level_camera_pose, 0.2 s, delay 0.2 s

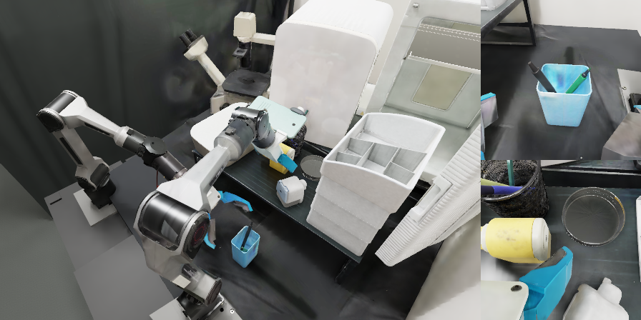R 112 599 571, 38 81 44, 77 -1 -63, 107. L -17 688 384, 71 47 -53, -60 0 -80, 118. Camera 789, 0 72 69, 100 0 0
R528650393538581544577499437107 L496672346571547447440500420118

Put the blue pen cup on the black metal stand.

R526639389540578547578498437108 L503684339564550441433499426078
